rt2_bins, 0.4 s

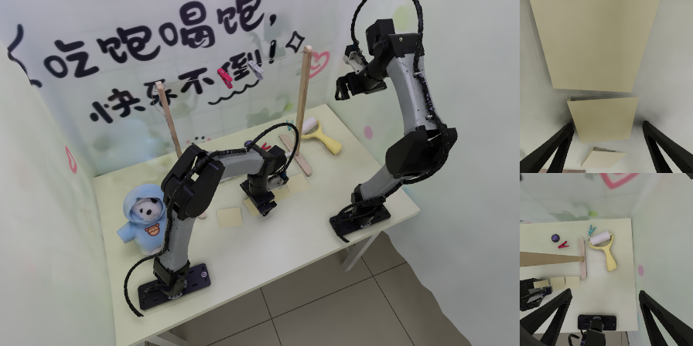R 277 -357 302, 47 0 -88, 0 -100 0, 93. L 170 -8 14, 0 3 -100, -98 -22 -1, 89. Camera -295 157 878, 55 -20 -81, -35 -94 0

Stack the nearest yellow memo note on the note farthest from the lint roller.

0 128 128 128 128 128 128 0 127 128 128 129 130 128 104
